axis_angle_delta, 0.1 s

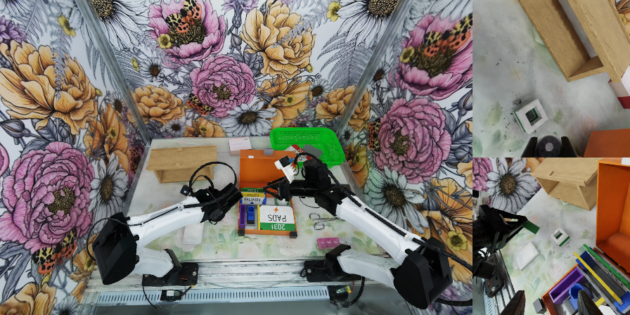R 245 -68 232, 31 85 -42, 69 -51 -51, 45. L 254 174 161, 70 29 -66, 70 -49 53, 21. Camera -155 65 881, 65 -2 -76, -2 -100 0

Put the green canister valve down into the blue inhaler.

right position: 0.7 4.4 1.7; rotation: 0.82 -0.34 0.46 16.3; gripper: 4.6
left position: -0.4 -1.1 1.4; rotation: -0.99 -0.10 -0.11 14.0; gripper: 0.0
